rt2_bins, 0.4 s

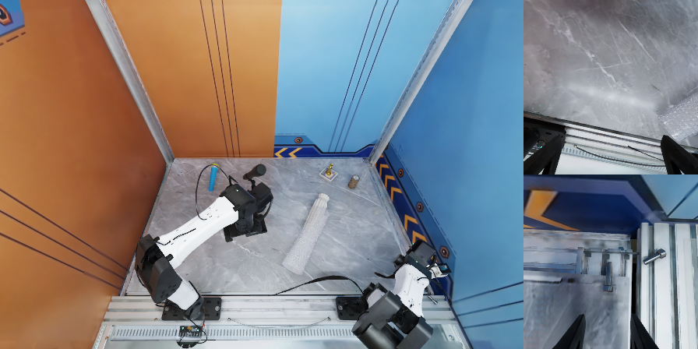R 86 -490 52, 2 -55 -84, -100 -5 1, 44. L 202 117 191, 8 2 -100, 26 -97 0, 92. Camera -133 58 909, 65 0 -76, 0 -100 0

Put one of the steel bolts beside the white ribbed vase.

0 133 111 127 122 122 123 161 128 128 128 128 128 128 1
